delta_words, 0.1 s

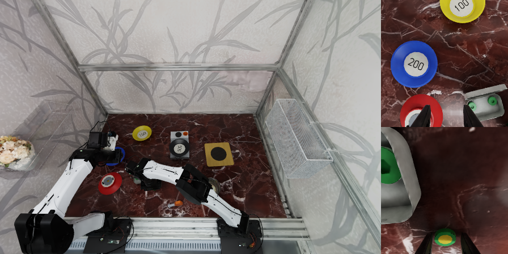R -203 891 294, 2 100 -1, 99 -2 10, 35. L -384 742 407, 1 87 48, 100 0 -1, 37. Camera 905, -1 78 63, 100 1 0

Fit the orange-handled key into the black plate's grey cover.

R up 7 tipaway 0 open 1 L right 0 tipaway 0 open 1
